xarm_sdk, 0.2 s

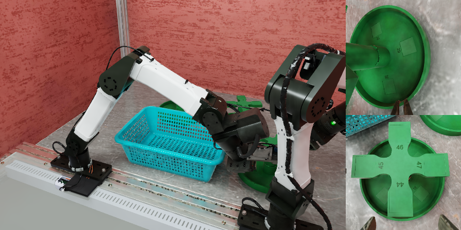R 205 -322 151, 23 54 -81, 92 -40 -1, 67. L 124 -211 86, 48 -40 -78, -87 -10 -48, 6. Camera -559 -265 618, 80 35 -49, 40 -92 -1
right.set_servo_cartesian([204.7, -322.4, 151.3, -179.6, -36.2, 66.4])
right.set_gripper_position(587)
left.set_servo_cartesian([123.8, -211.1, 86.1, -148.3, -23.0, -97.2])
left.set_gripper_position(51)

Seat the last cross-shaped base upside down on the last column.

right.set_servo_cartesian([204.3, -324.8, 166.4, -179.5, -36.3, 66.4])
right.set_gripper_position(659)
left.set_servo_cartesian([146.5, -171.9, 133.3, -148.3, -23.0, -93.9])
left.set_gripper_position(411)
